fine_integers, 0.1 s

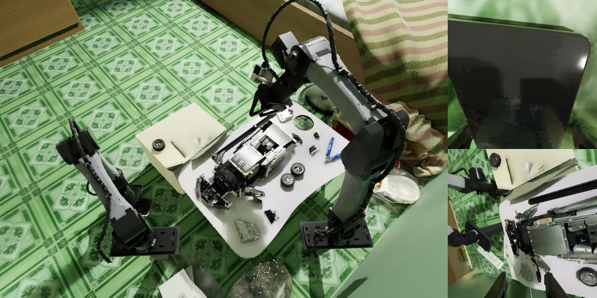R 304 -64 512, -5 55 -83, 33 -78 -53, 37. L 214 443 13, 0 -1 -100, 99 -16 1, 93. Camera -181 34 1121, 52 1 -86, -3 -100 -3
30399,-6354,51169,-25196,-4407,-664,3749,21447,44314,1331,23839,20297,-71,9268

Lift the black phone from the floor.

30368,-6343,51172,-25195,-4414,-661,3672,21805,44395,2030,23851,20306,74,5069
